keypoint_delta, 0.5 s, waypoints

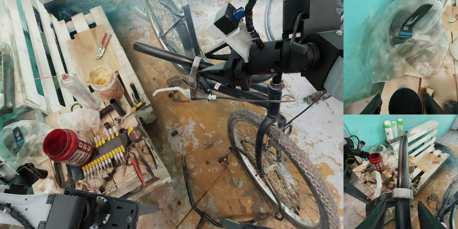R 48 358 271, -84 45 29, 32 0 95, 46. L -593 717 110, -49 67 55, 74 -2 68, 60. Camera 827, -7 91 40, 100 8 0

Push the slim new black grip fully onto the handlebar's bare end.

R499512501503503508503505499 L501510502496504493503502499
